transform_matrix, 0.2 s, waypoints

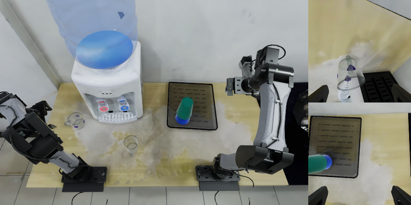R 275 -364 305, 45 -2 -89, -3 -100 1, 92. L 237 483 127, 36 -20 -91, 90 34 28, 91. Camera -180 2 916, 54 -2 -84, -1 -100 1
right matrix: 0.893 -0.030 0.449 0.275 -0.024 -1.000 -0.018 -0.364 0.449 0.005 -0.893 0.305; gripper: 0.092
left matrix: -0.258 0.897 0.358 0.237 0.917 0.344 -0.200 0.483 -0.303 0.277 -0.912 0.127; gripper: 0.091

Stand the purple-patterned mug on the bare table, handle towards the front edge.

left matrix: -0.290 0.891 0.349 0.242 0.873 0.396 -0.285 0.477 -0.392 0.222 -0.893 0.118; gripper: 0.092
